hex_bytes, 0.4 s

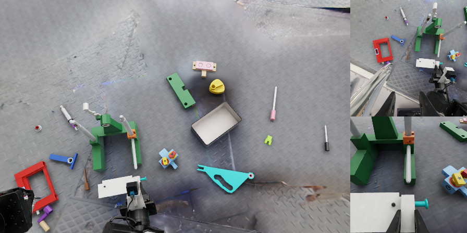R -121 803 65, -17 52 84, 98 3 18, 19. L -291 473 17, -12 91 40, 96 0 28, 35. Camera 875, 0 93 36, 100 0 0

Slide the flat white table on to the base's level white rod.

81580E8957F28067FDFFF800800800800800800A0B
